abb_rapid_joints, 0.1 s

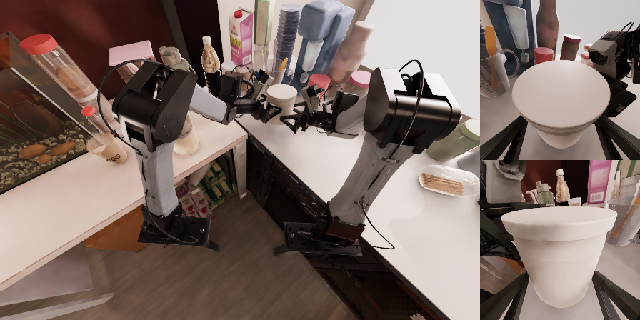R joints -11 117 52 32 -70 -22, 430 -146 89, 47 86 -19, 85 -50 -16, 91. L joints -23 116 63 30 40 5, 438 -80 123, 41 -86 -30, -87 -47 17, 92. Camera -75 -1 563, 51 5 -86, 6 -100 -3
T_ROB_R: MoveAbsJ [-11.3,117.3,51.8,31.9,-69.8,-22.3], vmax, fine, tool0;
T_ROB_R: g_MoveTo 91.4;
T_ROB_L: MoveAbsJ [-22.8,116.4,63.2,30.4,39.9,4.7], vmax, fine, tool0;
T_ROB_L: g_MoveTo 92.2;

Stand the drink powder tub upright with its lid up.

T_ROB_R: MoveAbsJ [-8.0,125.3,50.3,53.6,-71.3,-18.8], vmax, fine, tool0;
T_ROB_R: g_MoveTo 81.1;
T_ROB_L: MoveAbsJ [-23.5,120.9,58.3,46.9,40.6,7.2], vmax, fine, tool0;
T_ROB_L: g_MoveTo 81.8;
